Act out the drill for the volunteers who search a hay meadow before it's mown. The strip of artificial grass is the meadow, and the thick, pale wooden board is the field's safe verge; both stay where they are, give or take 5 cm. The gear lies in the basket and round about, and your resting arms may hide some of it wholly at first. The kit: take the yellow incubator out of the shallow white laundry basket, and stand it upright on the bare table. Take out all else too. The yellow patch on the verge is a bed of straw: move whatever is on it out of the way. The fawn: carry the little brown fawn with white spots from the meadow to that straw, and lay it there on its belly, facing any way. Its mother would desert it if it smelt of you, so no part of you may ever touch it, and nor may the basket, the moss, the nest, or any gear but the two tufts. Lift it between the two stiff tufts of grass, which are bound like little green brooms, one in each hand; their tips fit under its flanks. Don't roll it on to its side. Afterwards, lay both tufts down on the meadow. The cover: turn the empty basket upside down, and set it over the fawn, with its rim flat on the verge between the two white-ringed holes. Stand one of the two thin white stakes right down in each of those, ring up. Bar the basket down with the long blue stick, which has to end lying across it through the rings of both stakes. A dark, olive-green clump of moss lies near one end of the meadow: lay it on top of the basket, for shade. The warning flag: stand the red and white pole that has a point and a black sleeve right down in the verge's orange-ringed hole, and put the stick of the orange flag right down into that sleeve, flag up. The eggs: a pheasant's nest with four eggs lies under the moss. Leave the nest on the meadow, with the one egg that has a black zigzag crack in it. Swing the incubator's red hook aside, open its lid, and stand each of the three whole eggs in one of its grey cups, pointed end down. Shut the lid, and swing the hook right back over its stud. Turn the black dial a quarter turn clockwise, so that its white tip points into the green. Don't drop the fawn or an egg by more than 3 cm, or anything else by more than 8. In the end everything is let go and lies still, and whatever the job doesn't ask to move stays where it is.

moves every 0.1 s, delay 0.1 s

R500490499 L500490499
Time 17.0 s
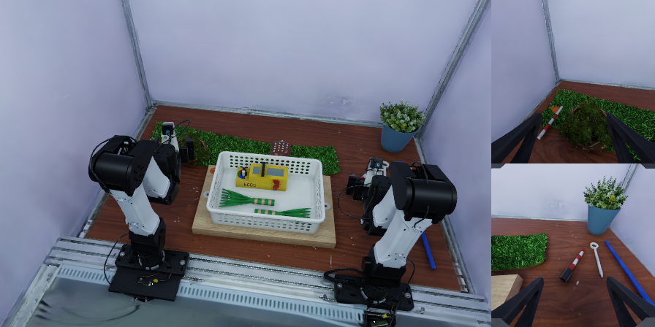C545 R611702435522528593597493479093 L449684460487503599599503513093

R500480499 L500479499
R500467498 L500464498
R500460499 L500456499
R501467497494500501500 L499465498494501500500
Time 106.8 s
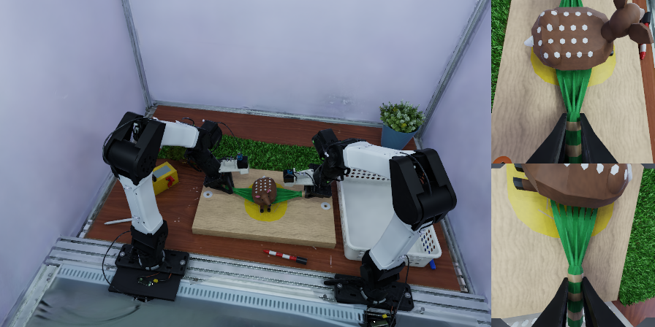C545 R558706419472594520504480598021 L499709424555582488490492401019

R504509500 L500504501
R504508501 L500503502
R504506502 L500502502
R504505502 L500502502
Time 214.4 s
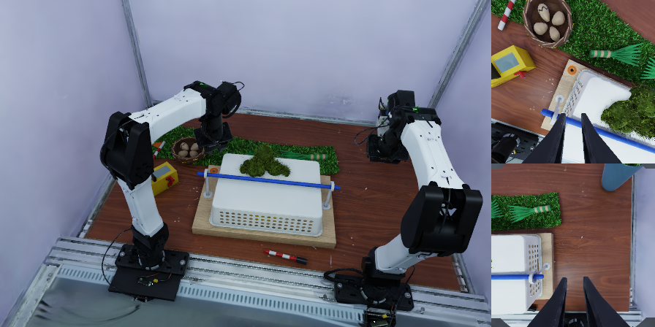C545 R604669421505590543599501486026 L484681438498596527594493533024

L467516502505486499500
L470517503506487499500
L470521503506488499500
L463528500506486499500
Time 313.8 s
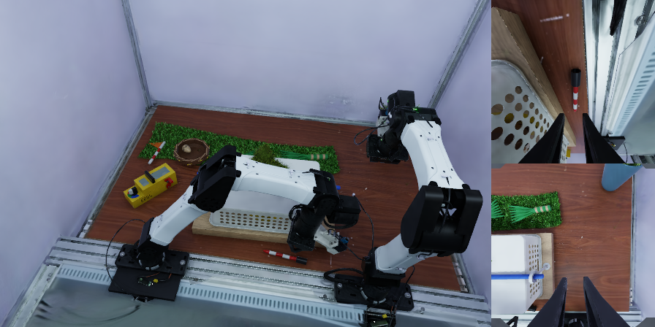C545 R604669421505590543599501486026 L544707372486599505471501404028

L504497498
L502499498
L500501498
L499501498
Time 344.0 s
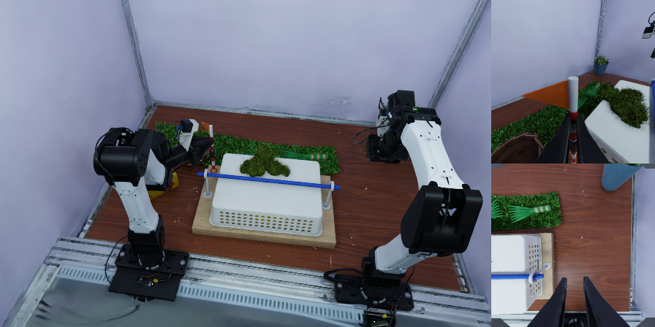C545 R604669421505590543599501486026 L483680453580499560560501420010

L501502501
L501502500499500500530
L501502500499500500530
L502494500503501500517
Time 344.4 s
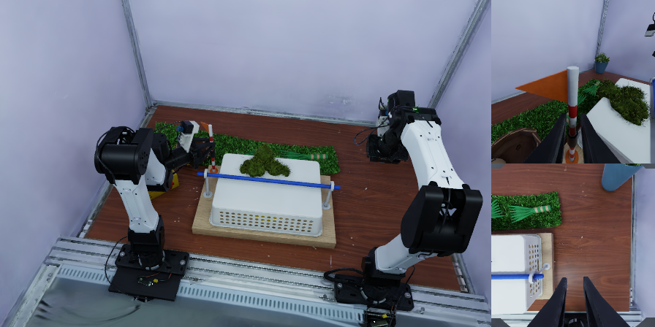C545 R604669421505590543599501486026 L483686452579507561561492421039

L502477503511501499500
L501474503513501499500
L501474503513501499500
L493474496512501499500
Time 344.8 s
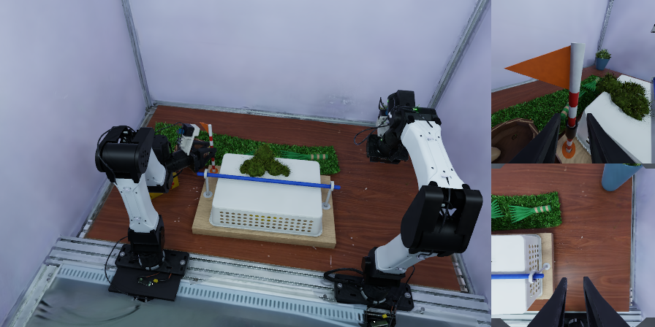C545 R604669421505590543599501486026 L483686453579506561561493421039

L484477489510501500500
L477481481506501501500
L475489476502502502500
L481496477497504504500
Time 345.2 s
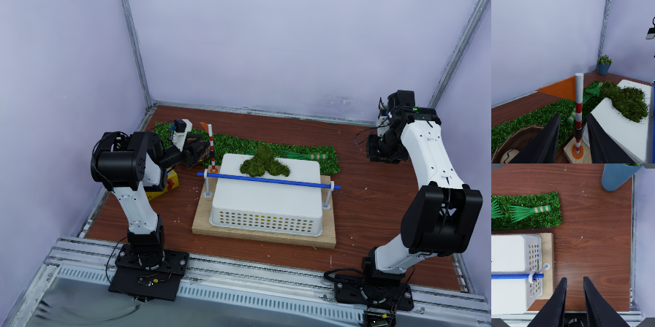C545 R604669421505590543599501486026 L476677451577499564564502423039

L486500481493504505500
L490502484490505506500
L490500488489504507500
L489499490488504507500
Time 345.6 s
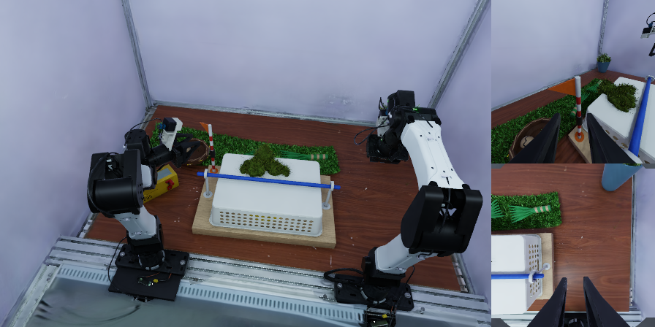C545 R604669421505590543599501486026 L470673447577505563563505423039

L489502488487503506500
L491505487487503505500
L492506486487504505500
L497507488490504503500
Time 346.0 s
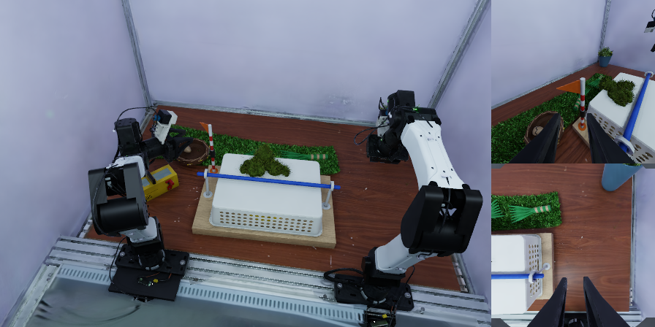C545 R604669421505590543599501486026 L465670446576516563563504423039

L501507490493504501500
L504508491495504499500
L504504493497503499500
L503501495499503499500
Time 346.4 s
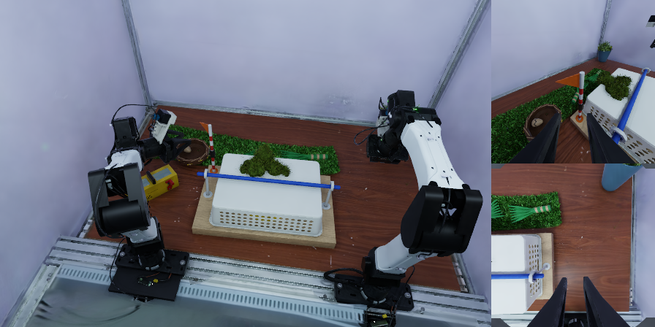C545 R604669421505590543599501486026 L465672444576521561562501422039

L503500495500503499500
L502499496
L501498498
hold
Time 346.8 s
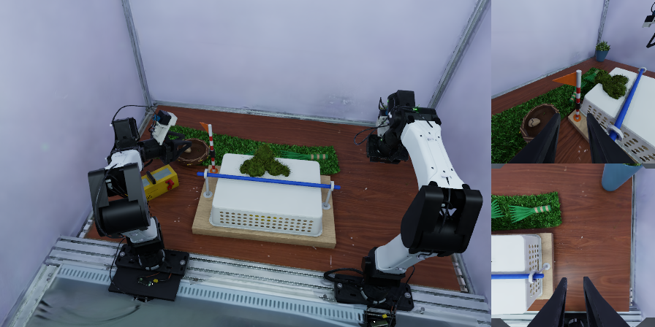C545 R604669421505590543599501486026 L465672443578521559561500420039

hold
hold
hold
hold
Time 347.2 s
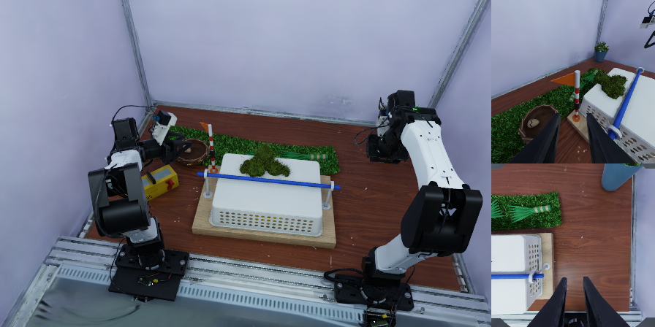C545 R604669421505590543599501486026 L465672443578521559560500420039

hold
hold
hold
hold
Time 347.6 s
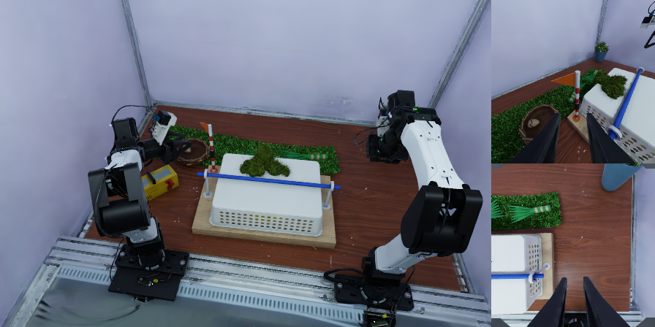C545 R604669421505590543599501486026 L465671443578520559560500420039

hold
hold
hold
hold
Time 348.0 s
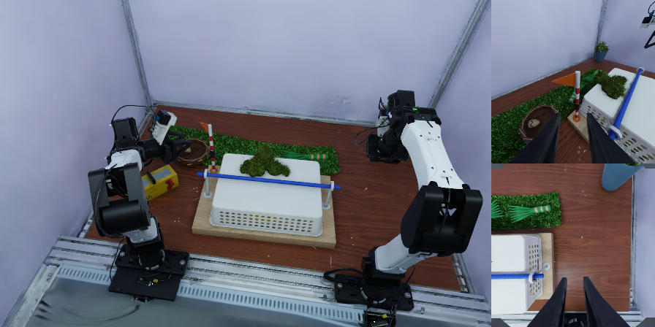C545 R604669421505590543599501486026 L465671443578520559560500420039

hold
hold
hold
hold
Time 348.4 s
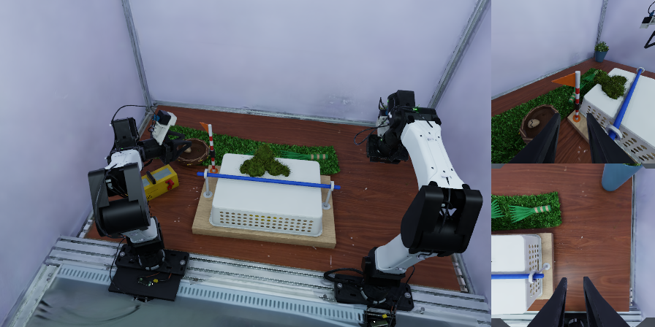C545 R604669421505590543599501486026 L465671443578520559560500420039

done
